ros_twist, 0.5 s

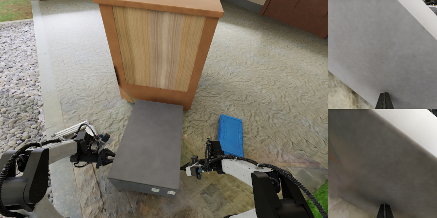R 240 -134 87, 1 93 -36, 89 16 44, 0. L 294 170 83, 2 -94 -34, -76 -24 60, 0. Camera 27 -6 789, 63 -7 -77, -3 -100 6

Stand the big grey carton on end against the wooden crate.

right_twist: {linear: {x: -0.037, y: 0.006, z: 0.105}, angular: {x: 0.02, y: 0.31, z: -0.13}}
right_gripper: {position: 0.000}
left_twist: {linear: {x: -0.021, y: 0.012, z: 0.115}, angular: {x: 0.03, y: 0.34, z: 0.10}}
left_gripper: {position: 0.000}
